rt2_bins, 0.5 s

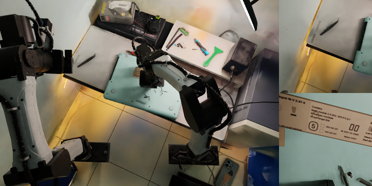R 296 -43 38, -1 0 -100, -3 -100 0, 2. L 269 275 313, 46 0 -89, 0 -100 0, 94. Camera -15 10 892, 31 0 -95, 3 -100 1

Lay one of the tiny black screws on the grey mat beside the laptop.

0 128 128 152 128 128 128 255 128 128 128 128 128 128 0
